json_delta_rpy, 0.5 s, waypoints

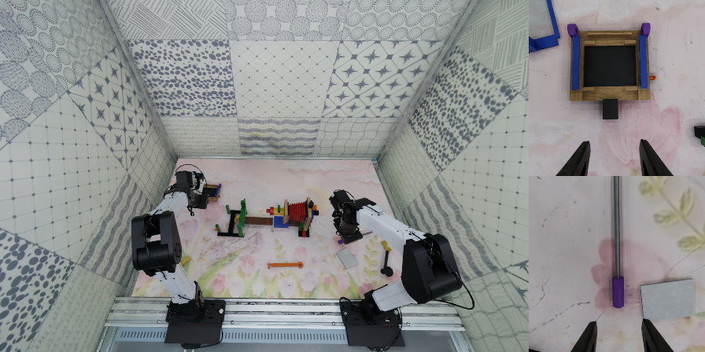R 259 -262 73, 7 -21 -98, -95 -31 0, 39. L 419 354 71, 47 -6 -88, -12 -99 0, 45. Camera -95 65 906, 62 1 -78, 1 -100 0

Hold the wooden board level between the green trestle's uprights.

{"left": {"position": {"x": -0.9, "y": 2.4, "z": -4.7}, "rotation": {"roll": 0.4, "pitch": 1.1, "yaw": 0.3}}}
